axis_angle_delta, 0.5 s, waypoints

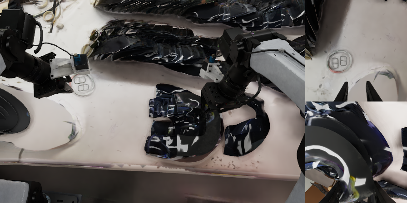R 297 -132 82, -26 24 -94, 32 -90 -31, 51. L 306 265 128, 20 -34 -92, -95 -30 -9, 30. Camera 18 13 723, 41 3 -91, 11 -99 2

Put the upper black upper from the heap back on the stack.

right position: 0.2 1.3 -1.3; rotation: 0.22 -0.59 -0.78 3.9; gripper: 4.8
left position: 0.0 0.0 0.0; rotation: -0.19 0.50 0.84 0.2; gripper: 3.0
